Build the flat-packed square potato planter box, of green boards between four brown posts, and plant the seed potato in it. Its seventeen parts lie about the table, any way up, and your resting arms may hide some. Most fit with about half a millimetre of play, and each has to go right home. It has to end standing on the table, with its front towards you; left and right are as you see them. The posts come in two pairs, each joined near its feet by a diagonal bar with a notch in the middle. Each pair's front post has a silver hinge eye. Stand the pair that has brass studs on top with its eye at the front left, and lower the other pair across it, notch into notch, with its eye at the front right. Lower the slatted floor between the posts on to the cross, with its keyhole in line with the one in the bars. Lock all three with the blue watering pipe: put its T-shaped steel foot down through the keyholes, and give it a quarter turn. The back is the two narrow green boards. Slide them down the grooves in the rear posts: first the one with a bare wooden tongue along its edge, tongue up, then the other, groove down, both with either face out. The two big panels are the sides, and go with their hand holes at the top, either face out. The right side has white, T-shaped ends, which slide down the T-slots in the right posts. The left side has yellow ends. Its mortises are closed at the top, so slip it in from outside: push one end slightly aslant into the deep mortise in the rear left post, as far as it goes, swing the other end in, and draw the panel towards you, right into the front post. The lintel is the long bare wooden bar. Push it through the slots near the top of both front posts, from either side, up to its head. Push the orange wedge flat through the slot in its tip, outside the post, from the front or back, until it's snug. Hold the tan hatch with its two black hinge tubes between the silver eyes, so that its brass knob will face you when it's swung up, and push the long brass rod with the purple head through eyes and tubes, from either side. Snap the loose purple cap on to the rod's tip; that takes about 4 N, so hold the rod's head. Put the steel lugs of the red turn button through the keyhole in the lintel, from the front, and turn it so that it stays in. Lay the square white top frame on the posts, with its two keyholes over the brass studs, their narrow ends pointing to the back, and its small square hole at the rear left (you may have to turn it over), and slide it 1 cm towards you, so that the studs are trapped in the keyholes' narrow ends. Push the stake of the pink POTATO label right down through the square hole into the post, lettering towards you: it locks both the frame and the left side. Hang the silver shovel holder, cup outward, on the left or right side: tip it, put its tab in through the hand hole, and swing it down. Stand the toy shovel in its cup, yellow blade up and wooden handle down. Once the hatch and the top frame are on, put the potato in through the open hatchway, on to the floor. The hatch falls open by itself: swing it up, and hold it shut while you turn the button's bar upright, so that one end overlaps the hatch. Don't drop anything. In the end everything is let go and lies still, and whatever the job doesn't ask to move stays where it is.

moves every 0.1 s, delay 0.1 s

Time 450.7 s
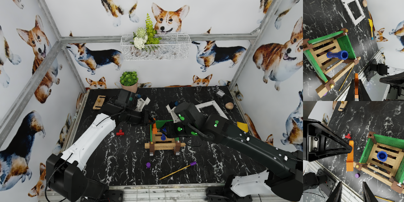C549 R513654338440571537579546541033 L503658352576563517565431468005

L507491504505502494496
L507491504505502495496
L505493503504502496496
L503495502503501497496
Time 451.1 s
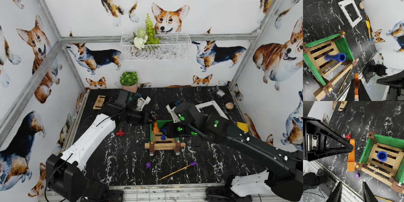C549 R513654338440571537579546541033 L504657352578560518562429466005

L501498501
hold
hold
hold
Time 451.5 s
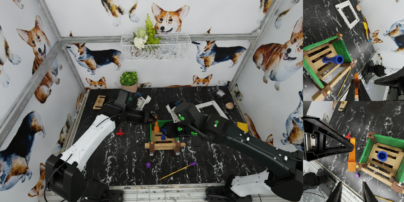C549 R513654338440571537579546541033 L505656353580557519560429463005

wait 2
R493507504501500499500
R488513507502500498500
R485516508502500498500
R487517508503500498500
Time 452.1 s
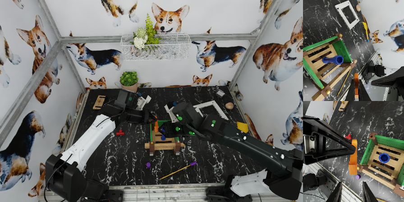C549 R511656339439571537579546541033 L505656353580557519560429463005

R491515508503500499500
R493515507
R495517506501501497500
R496517505501501497500
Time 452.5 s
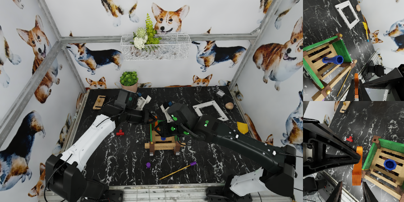C549 R507658341438569538578546543033 L505656353580557519560429463005

R497517504500501497500
R498517503
R498518503500500497500
R499517502500500497500
